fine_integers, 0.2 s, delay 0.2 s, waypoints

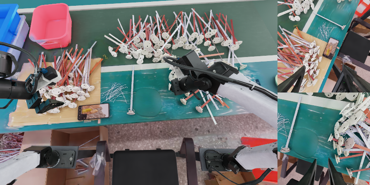R 308 -157 125, 26 22 -94, 33 -94 -13, 26. L 239 321 218, 25 -46 -85, -86 -50 1, 91. Camera 49 3 708, 37 1 -93, 2 -100 0
30823,-15676,12489,-28927,-4614,-4389,2589,23860,32056,21828,24127,-13825,6673,9083

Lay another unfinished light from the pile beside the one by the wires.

32891,-20145,12989,-29352,-1976,-4965,2684,23876,32060,21752,24145,-13875,6749,9180
